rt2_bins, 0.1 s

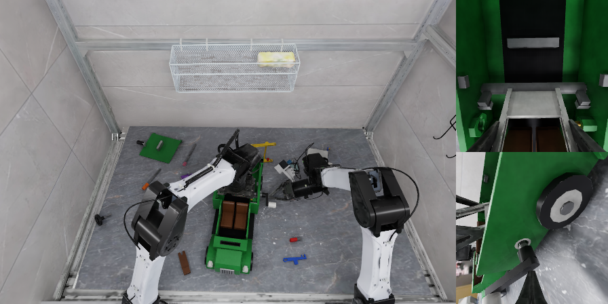R 372 -91 51, -2 88 -47, 37 -43 -83, 0. L 365 37 99, 26 -4 -97, -14 -99 0, 70. Camera -111 65 899, 63 0 -78, 0 -100 0

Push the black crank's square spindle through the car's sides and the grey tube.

0 128 129 128 129 128 128 255 128 128 128 128 128 128 174
